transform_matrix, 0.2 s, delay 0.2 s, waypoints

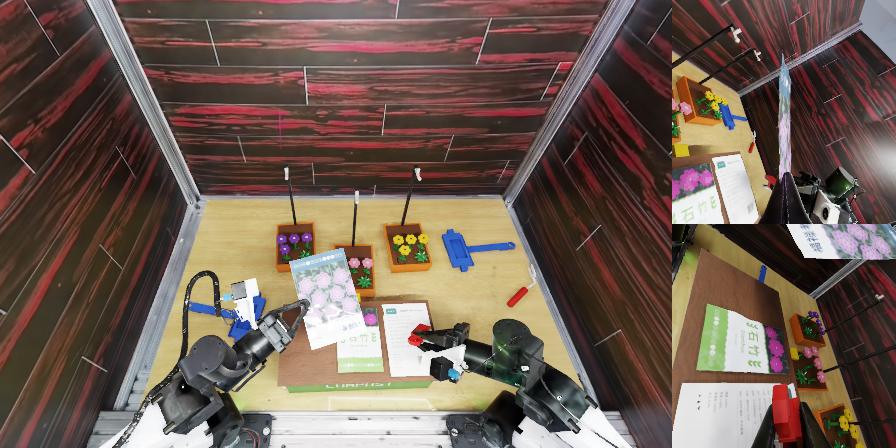R 138 -117 224, 44 82 -35, 74 -11 67, 18. L 168 118 315, 68 -73 8, -40 -27 88, 2. Camera -116 53 914, 63 0 -78, 0 -100 0
right matrix: -0.514 0.736 0.441 0.138 0.556 -0.106 0.824 -0.117 0.653 0.669 -0.355 0.224; gripper: 0.018
left matrix: 0.618 -0.399 0.677 0.168 0.627 -0.270 -0.731 0.118 0.475 0.876 0.083 0.315; gripper: 0.002

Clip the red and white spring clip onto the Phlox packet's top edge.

right matrix: -0.884 0.404 0.233 0.108 0.255 -0.001 0.967 -0.057 0.391 0.915 -0.102 0.254; gripper: 0.005
left matrix: 0.586 -0.413 0.698 0.171 0.670 -0.238 -0.703 0.123 0.456 0.879 0.137 0.330; gripper: 0.000
